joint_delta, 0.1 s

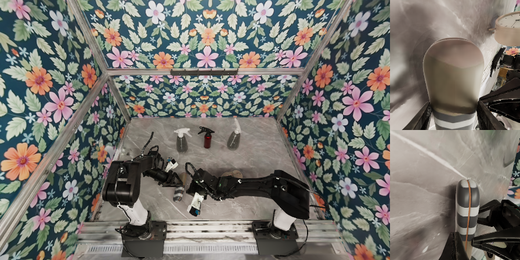R joints 65 101 53 0 -10 -99, 161 104 73, 12 67 -73, 15 72 68, 0. L joints -4 98 45 -47 51 13, 207 163 54, -18 -75 -63, -12 -62 78, 55. Camera -113 69 903, 64 0 -77, -1 -100 0

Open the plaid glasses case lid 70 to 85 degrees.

R499502515495507498500 L498499502499508500497
